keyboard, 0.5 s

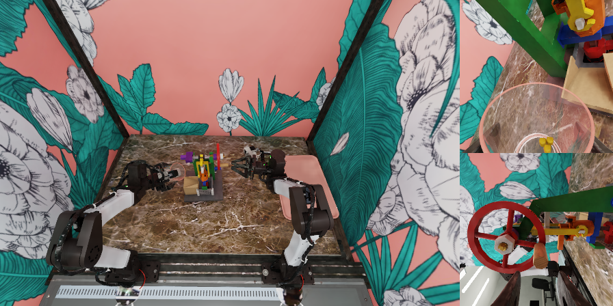R 30 691 490, -99 0 11, 0 100 -1, 38. L -252 782 505, 56 50 66, 34 59 -73, 79. Camera 910, 1 78 63, 100 -2 0

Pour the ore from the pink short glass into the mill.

L> f18 s5 k1 x7
